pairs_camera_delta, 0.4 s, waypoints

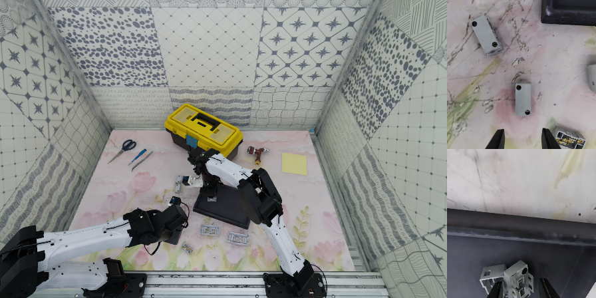R -53 190 946, 1 63 78, 17 -77 62, 30. L -185 300 807, 11 31 95, 96 20 -18, 32. Camera 886, 0 -63 -77

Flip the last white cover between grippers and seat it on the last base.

R: position x=-5 y=-16 z=-22 rotation rx=-0.4 ry=+6.6 rz=+8.9 grip=-1 | L: position x=+0 y=+0 z=+0 grip=+1
